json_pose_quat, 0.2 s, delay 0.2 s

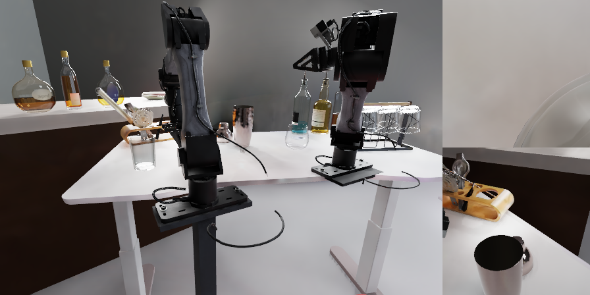R 193 -210 308, 85 49 -21, 50 -87 -1, 92. L 311 178 40, -15 -7 -99, -57 -81 14, 7. Camera -427 393 276, 86 -42 -30, -44 -90 0
{"right": {"position": [0.193, -0.210, 0.308], "rotation": [0.165, -0.752, -0.200, -0.606], "gripper": 0.092}, "left": {"position": [0.311, 0.178, 0.040], "rotation": [0.055, 0.948, -0.306, -0.061], "gripper": 0.007}}

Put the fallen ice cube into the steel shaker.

{"right": {"position": [0.193, -0.210, 0.307]}, "left": {"position": [0.278, 0.179, 0.036], "rotation": [0.083, 0.940, -0.301, -0.135], "gripper": 0.032}}
